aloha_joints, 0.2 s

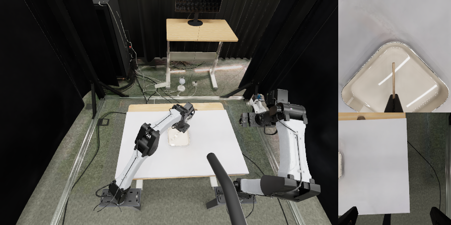R joints -13 77 97 -83 -5 -11, 279 -360 333, 45 -2 -89, -2 -100 0, 95. L joints -42 143 131 -69 1 2, 385 -38 84, 11 -11 -99, -69 -72 0, 1. Camera -121 70 924, 62 -3 -79, -2 -100 2
[-0.728, 2.492, 2.281, -1.210, 0.011, 0.031, 0.01, -0.223, 1.353, 1.692, -1.448, -0.083, -0.188, 1.00]

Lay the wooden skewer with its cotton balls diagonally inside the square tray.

[-0.728, 2.491, 2.273, -1.204, 0.003, 0.027, 0.00, -0.223, 1.353, 1.692, -1.448, -0.083, -0.188, 1.00]
